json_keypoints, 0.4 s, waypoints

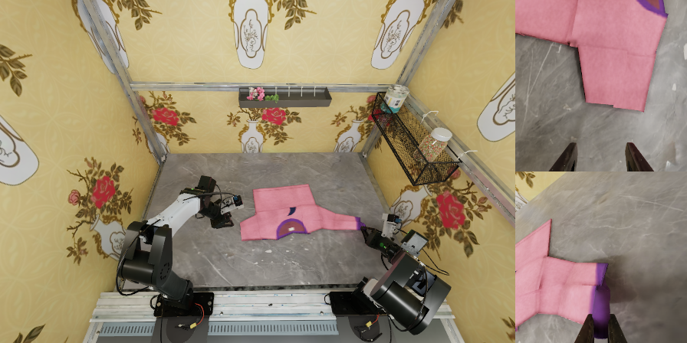R 250 -390 61, 83 24 -51, -6 -86 -51, 11. L 285 163 84, 9 -52 -85, -95 -30 8, 40. Camera -122 50 877, 64 0 -77, -1 -100 0
{"right": {"points": [150.4, -418.8, 121.6, 250.7, -376.4, 68.7, 248.8, -403.3, 52.8]}, "left": {"points": [274.8, 224.8, 186.4, 256.9, 154.0, 86.6, 313.7, 171.8, 81.7]}}

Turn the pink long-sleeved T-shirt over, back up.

{"right": {"points": [150.6, -419.1, 121.8, 250.5, -381.5, 66.0, 249.3, -398.7, 55.9]}, "left": {"points": [249.5, 110.2, 143.5, 213.9, 29.5, 56.7, 273.8, 25.8, 56.4]}}
